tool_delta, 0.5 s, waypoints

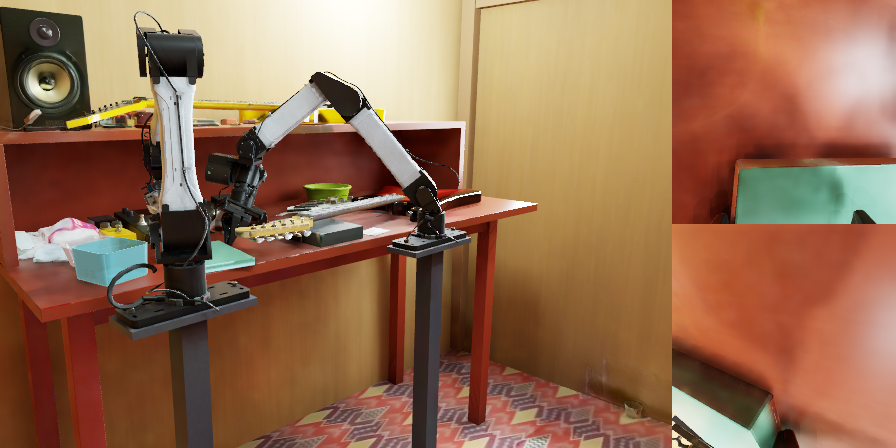R -245 298 1208, -22 82 -53, 78 47 42, 0. L -327 286 1151, -1 87 50, 71 -35 62, 64. Camera 312, 0 21 98, 100 0 0

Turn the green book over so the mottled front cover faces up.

R524481492508520487500 L526518511489502497494
